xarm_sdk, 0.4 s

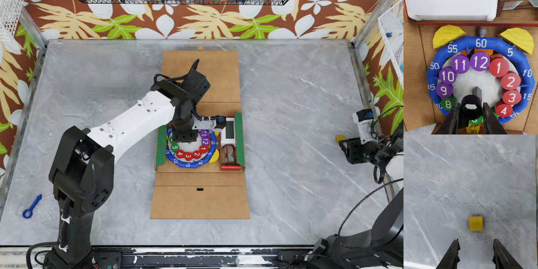R 332 -447 48, 61 10 -79, 17 -99 0, 42. L 356 29 64, 9 -14 -99, -100 -1 -9, 24. Camera -4 -2 854, 41 -1 -91, -1 -100 0
right.set_servo_cartesian([332.0, -447.0, 48.3, 180.0, -38.0, 9.5])
right.set_gripper_position(380)
left.set_servo_cartesian([356.0, 28.9, 63.9, -175.0, -7.9, -90.2])
left.set_gripper_position(222)

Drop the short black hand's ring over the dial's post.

right.set_servo_cartesian([332.2, -447.0, 48.3, 179.9, -38.1, 9.6])
right.set_gripper_position(383)
left.set_servo_cartesian([352.0, 31.8, 53.0, -176.2, -7.1, -90.0])
left.set_gripper_position(0)
